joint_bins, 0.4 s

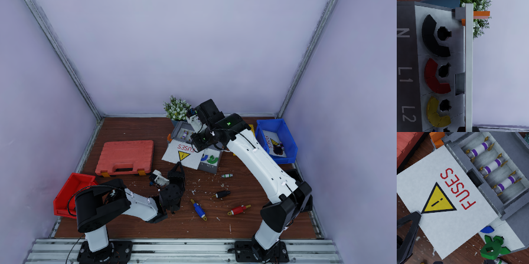R joints 36 97 110 -69 0 0, 330 -64 291, 45 33 -83, 59 -81 0, 31. L joints -62 107 36 66 -59 -94, 308 26 144, 100 -6 -4, 4 0 100, 4. Camera -117 -69 877, 64 1 -77, 0 -100 -1

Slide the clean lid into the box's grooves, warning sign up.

128 128 128 128 128 128 90 128 128 128 128 128 128 0
